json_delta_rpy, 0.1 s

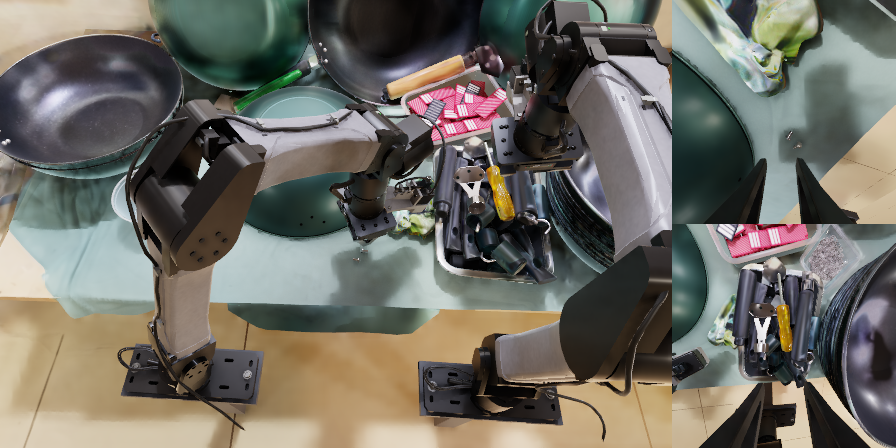R 282 -248 208, 23 -13 -96, 5 -99 15, 43. L 242 -27 57, -1 0 -100, -92 -39 0, 32. Camera -123 -7 711, 50 4 -86, 6 -100 -1

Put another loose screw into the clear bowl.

{"left": {"position": {"x": 0.2, "y": -0.1, "z": -2.7}, "grip": 0.36}}
